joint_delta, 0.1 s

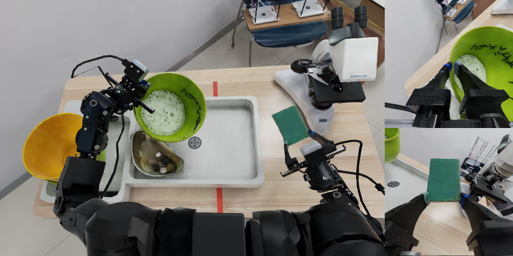R joints -36 52 -6 105 25 -9 26, 279 -210 204, 94 28 -21, 34 -89 30, 55. L joints -35 -47 18 87 -41 -27 45, 425 211 269, 73 -34 -60, -58 -77 -27, 5. Camera -4 10 864, 43 9 -90, 2 -100 -9

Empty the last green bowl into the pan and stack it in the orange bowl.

R504502499503499501496458 L488516476441424482495495
